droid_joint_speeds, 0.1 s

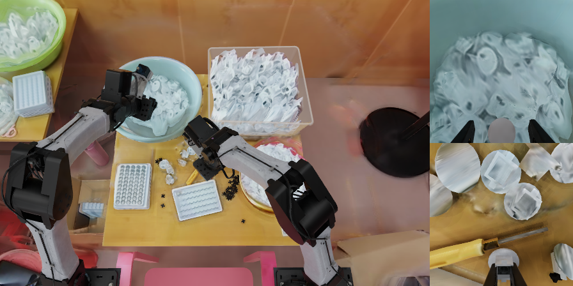R joints 40 121 85 -46 0 -1, 325 -34 20, 11 10 -99, 66 -75 0, 14. L joints -13 120 85 -16 7 8, 521 163 76, 58 -27 -77, -42 -91 1, 54. Camera 8 -32 927, 40 -2 -92, 0 -100 2

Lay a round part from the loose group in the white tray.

[0.01, -0.11, 0.14, -0.25, 0.00, 0.00, 0.94, 0.02, -0.22, 0.10, -0.32, 0.01, 0.02, 0.42]
